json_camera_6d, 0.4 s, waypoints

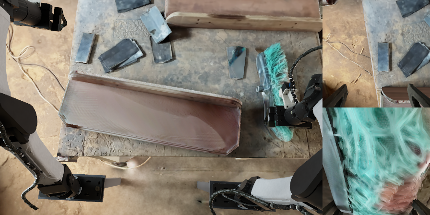R 403 51 790, 0 28 96, 100 5 -2, 86. L -336 -261 698, 8 -17 98, 99 15 -6, 89. Camera 808, 0 -28 -96
{"right": {"position": [0.403, 0.051, 0.790], "rotation": [0.058, -0.960, 0.275, 0.998, 0.055, -0.018], "gripper": 0.086}, "left": {"position": [-0.336, -0.261, 0.698], "rotation": [0.140, -0.974, -0.178, 0.987, 0.152, -0.055], "gripper": 0.089}}

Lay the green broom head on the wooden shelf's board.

{"right": {"position": [0.397, 0.040, 0.734], "rotation": [-0.058, -0.966, 0.250, 0.998, -0.048, 0.048], "gripper": 0.045}, "left": {"position": [-0.337, -0.261, 0.698], "rotation": [0.145, -0.974, -0.173, 0.986, 0.156, -0.051], "gripper": 0.088}}
